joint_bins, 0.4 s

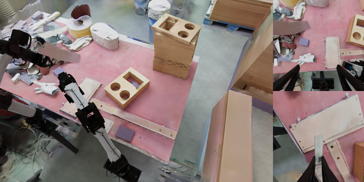R joints 64 133 127 -70 1 -3, 225 147 105, 12 21 -97, 92 -40 3, 17. L joints 14 76 99 -83 7 11, 280 355 308, 51 0 -86, 0 -100 0, 95. Camera -90 -443 1016, 50 25 -83, 45 -90 0

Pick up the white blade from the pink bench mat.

131 147 132 144 127 110 0 128 128 128 128 128 128 255
